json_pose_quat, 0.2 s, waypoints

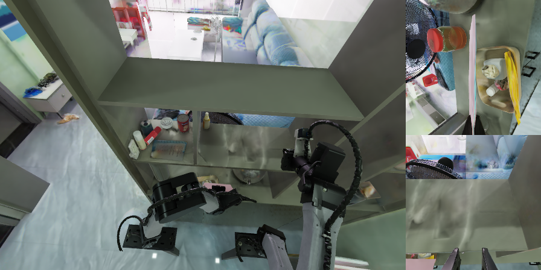R 273 -282 613, 85 -4 -53, -3 -100 3, 23. L 234 -55 268, 65 -7 -76, -76 0 -65, 3. Camera -81 31 1127, 62 1 -79, 6 -100 3
{"right": {"position": [0.273, -0.282, 0.613], "rotation": [0.019, 0.875, -0.004, 0.484], "gripper": 0.023}, "left": {"position": [0.234, -0.055, 0.268], "rotation": [0.222, -0.656, 0.670, -0.268], "gripper": 0.003}}

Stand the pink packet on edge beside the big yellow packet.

{"right": {"gripper": 0.024}, "left": {"position": [0.242, -0.036, 0.230], "rotation": [0.192, -0.701, 0.656, -0.203], "gripper": 0.000}}
